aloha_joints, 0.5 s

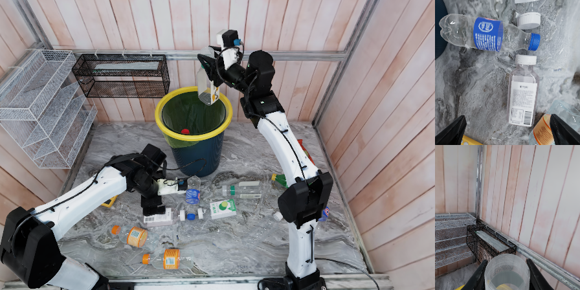R joints 20 116 127 3 -28 -1, 519 -38 516, 65 73 21, 72 -68 12, 39. L joints -31 88 70 -59 6 52, 262 126 129, 14 -20 -97, -99 -13 -11, 90. Camera -119 -50 874, 64 -2 -77, -2 -100 1
[-0.532, 1.544, 1.226, -1.038, 0.103, 0.908, 0.99, 0.353, 2.022, 2.214, 0.045, -0.492, -0.010, 0.42]

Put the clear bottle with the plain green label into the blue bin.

[-0.548, 1.622, 1.214, -1.102, 0.089, 0.934, 1.00, 0.352, 2.083, 2.289, 0.187, -0.429, 0.043, 0.11]
